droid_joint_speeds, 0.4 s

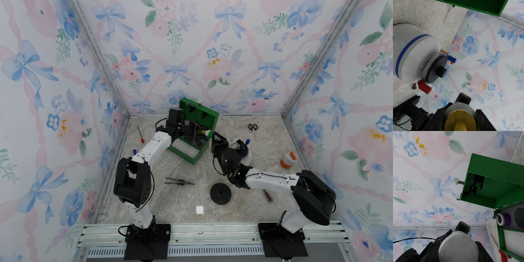R joints 50 95 51 41 37 90, 375 -5 257, 97 24 -4, -3 -3 -100, 36. L joints -18 103 83 -18 54 -81, 401 32 256, 19 -92 -35, 47 -23 85, 36. Camera -94 95 902, 61 -2 -79, -1 -100 1

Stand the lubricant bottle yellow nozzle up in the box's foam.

[0.00, 0.00, 0.00, 0.00, 0.00, 0.00, 0.44, 0.00, 0.00, -0.01, 0.01, 0.00, 0.00, 0.71]
